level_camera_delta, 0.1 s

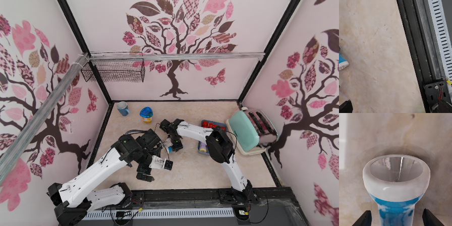R 31 844 416, 0 100 1, -32 -1 95, 58. L -71 660 218, 33 94 -3, -26 6 -96, 93. Camera 879, 0 76 64, 100 0 0

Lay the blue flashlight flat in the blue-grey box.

R500515499499500499501 L500500500500500500501
